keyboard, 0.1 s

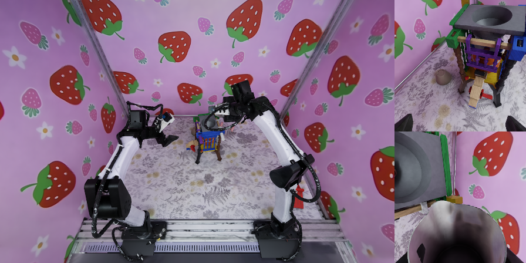R 132 541 589, -30 68 67, -4 -71 70, 70. L -132 615 519, 71 49 51, 50 15 -85, 94. Camera 882, -1 77 64, 100 1 0

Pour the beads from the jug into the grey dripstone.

R> d2 w1 k1 e1 j2 x41
